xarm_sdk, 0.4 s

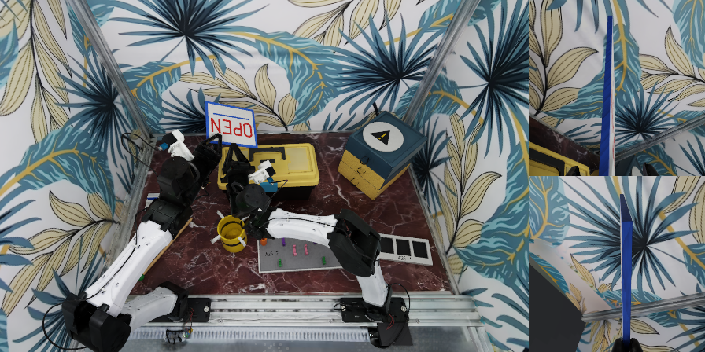R 362 113 366, 95 16 26, 16 47 -87, 4. L 363 159 395, 94 -33 -1, -16 -47 87, 36. Camera -146 11 974, 56 2 -83, 0 -100 -2
right.set_servo_cartesian([361.8, 113.0, 365.9, -73.2, 25.0, -73.5])
right.set_gripper_position(33)
left.set_servo_cartesian([362.6, 158.8, 394.9, 90.6, -29.7, 70.4])
left.set_gripper_position(330)

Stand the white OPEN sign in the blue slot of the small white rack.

right.set_servo_cartesian([362.3, 112.8, 366.0, -73.1, 25.1, -73.5])
right.set_gripper_position(0)
left.set_servo_cartesian([365.3, 158.8, 394.0, 91.0, -29.6, 70.2])
left.set_gripper_position(0)
